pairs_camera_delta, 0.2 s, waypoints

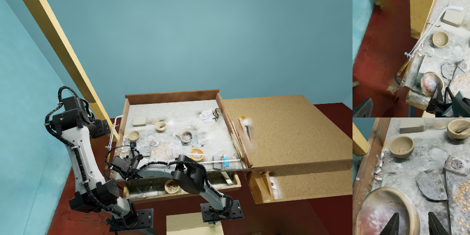R -236 226 830, -16 -15 98, 99 -5 15, 36. L -371 78 659, -20 29 94, 90 -33 30, 93. Camera 878, -1 -68 -73

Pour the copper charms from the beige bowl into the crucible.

R: position x=+6 y=-11 z=-12 rotation rx=-0.1 ry=+0.9 rz=-1.0 grip=+1 | L: position x=+0 y=+0 z=+0 rotation rx=+0.0 ry=+0.0 rz=+0.1 grip=+1
